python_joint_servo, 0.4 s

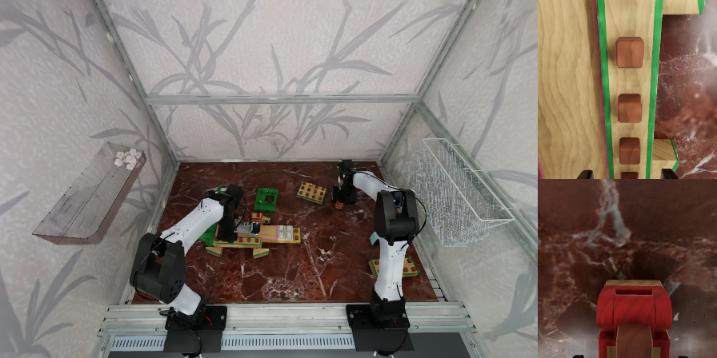R joints 5 125 95 -50 3 13, 456 -273 29, 18 -2 -98, -14 -99 0, 52. L joints -21 91 67 -65 1 71, 256 202 99, 1 -2 -100, -100 4 -1, 37. Camera -116 56 886, 64 0 -77, -1 -100 -1
right.servo_j([0.087, 2.187, 1.664, -0.871, 0.045, 0.228])
right.gripper.move(0.052)
left.servo_j([-0.374, 1.582, 1.162, -1.132, 0.011, 1.238])
left.gripper.move(0.037)

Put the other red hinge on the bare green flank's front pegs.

right.servo_j([0.087, 2.189, 1.656, -0.871, 0.045, 0.228])
right.gripper.move(0.048)
left.gripper.move(0.036)
